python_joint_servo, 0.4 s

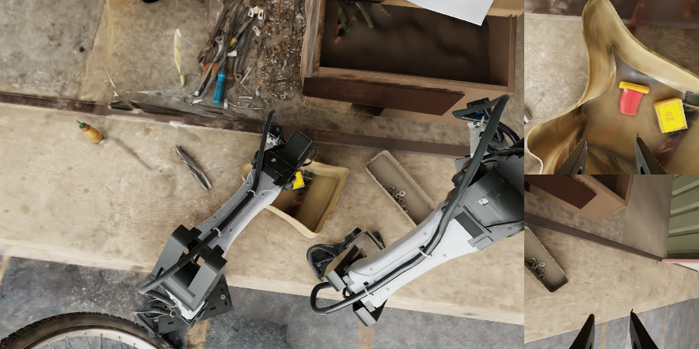R joints -69 65 108 -88 1 -62, 72 -424 397, 24 -67 -70, -22 -74 63, 30. L joints -55 106 82 -53 -15 -33, 259 -77 96, 34 -2 -94, -33 -94 -10, 42. Camera 16 20 972, 27 -9 -96, -31 -95 0
right.servo_j([-1.209, 1.139, 1.889, -1.541, 0.024, -1.086])
right.gripper.move(0.030)
left.servo_j([-0.966, 1.855, 1.429, -0.933, -0.261, -0.583])
left.gripper.move(0.042)

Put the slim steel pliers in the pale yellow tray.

left.servo_j([-0.620, 1.820, 1.504, -1.064, -0.188, -0.799])
left.gripper.move(0.043)
